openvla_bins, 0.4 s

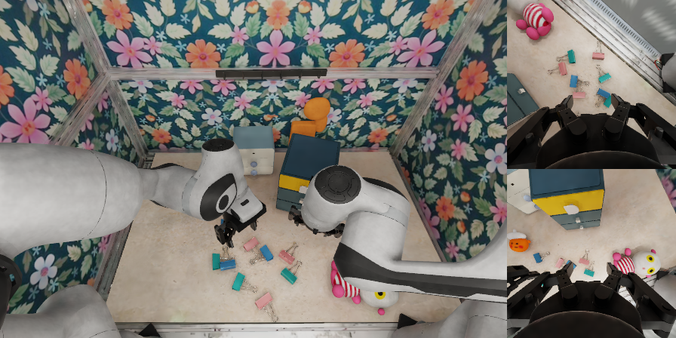R 162 161 712, 8 42 90, 92 32 -23, 71. L -33 196 761, 13 76 63, -76 49 -43, 78. Camera 889, -1 -65 -76

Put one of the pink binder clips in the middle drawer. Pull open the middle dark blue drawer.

128 112 204 163 133 107 163 138 142 198 108 147 120 201
